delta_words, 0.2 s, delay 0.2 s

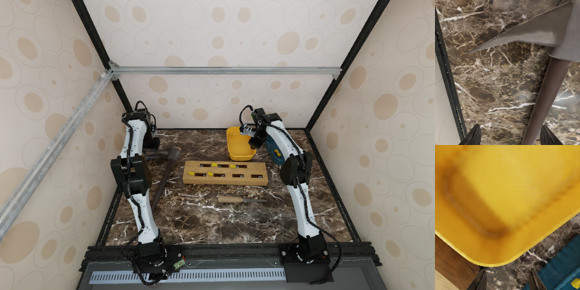R 216 773 643, -8 97 22, 58 -13 81, 41. L -331 729 557, -10 99 9, 99 11 -3, 55. Camera 886, 1 77 64, 100 -1 0

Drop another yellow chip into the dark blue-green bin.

R left 117 down 8 near 103 tipnear 10 ccw 14 tipright 4 open 1 L right 0 tipaway 0 open 1
